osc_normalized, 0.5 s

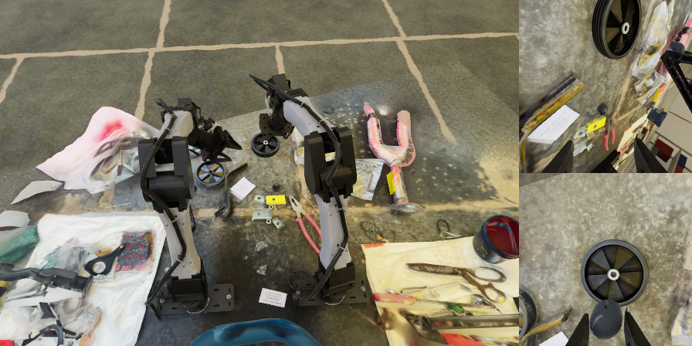R 495 -49 107, 35 21 -91, 13 -98 -17, 28. L 414 71 113, 7 -73 -68, 24 -65 73, 50. Camera -175 20 897, 54 -3 -84, -6 -100 0

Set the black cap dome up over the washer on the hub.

[0.045, 0.038, -0.164, -0.149, 0.076, 0.004, 0.54, 0.002, -0.002, -0.002, 0.008, 0.002, -0.005, -0.09]
